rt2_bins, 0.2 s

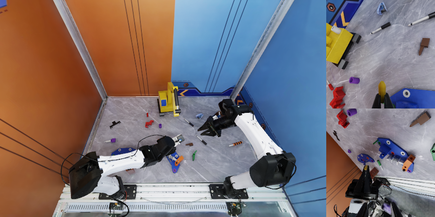R 254 -157 226, 2 70 -72, -55 -59 -59, 28. L 246 5 146, 73 -42 -55, -68 -52 -51, 7. Camera -128 55 874, 65 0 -76, 0 -100 0

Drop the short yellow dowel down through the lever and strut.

0 133 146 129 137 143 133 182 119 123 135 123 120 121 255
